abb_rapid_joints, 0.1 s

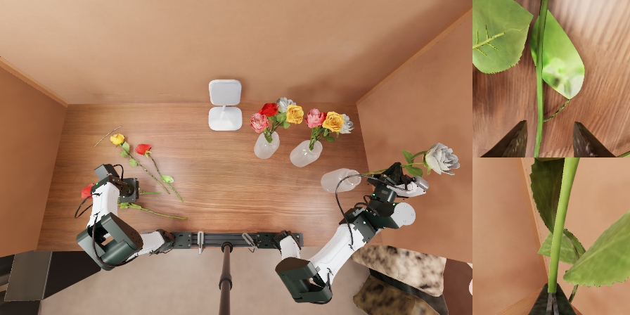R joints -55 70 57 15 -25 9, 285 -554 392, 86 -52 3, -50 -85 -18, 3. L joints 38 97 52 -45 1 -59, 213 414 49, 2 2 -100, 99 12 2, 34. Camera 149 -7 998, 24 -4 -97, 1 -100 4
T_ROB_R: MoveAbsJ [-54.7,70.1,57.0,15.1,-24.6,9.4], vmax, fine, tool0;
T_ROB_R: g_MoveTo 2.6;
T_ROB_L: MoveAbsJ [37.8,97.3,52.4,-45.2,0.5,-58.9], vmax, fine, tool0;
T_ROB_L: g_MoveTo 33.8;

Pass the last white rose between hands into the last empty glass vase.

T_ROB_R: MoveAbsJ [-55.7,73.9,46.4,24.7,-26.0,10.6], vmax, fine, tool0;
T_ROB_R: g_MoveTo 0.0;
T_ROB_L: MoveAbsJ [38.0,99.8,48.1,-40.1,1.0,-57.7], vmax, fine, tool0;
T_ROB_L: g_MoveTo 34.3;
